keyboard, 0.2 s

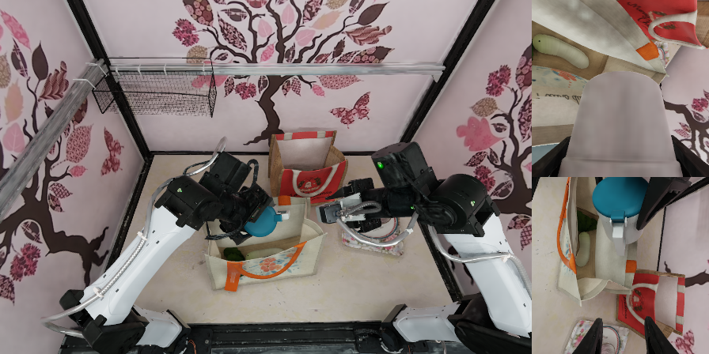R 161 502 331, -57 72 39, -19 -57 80, 40. L -4 574 344, 54 79 28, 58 -59 56, 85. Camera 896, 1 77 64, 100 -2 0

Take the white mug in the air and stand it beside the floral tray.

R> s1 x1 L> d9 f1 k1 q1 l1 x10
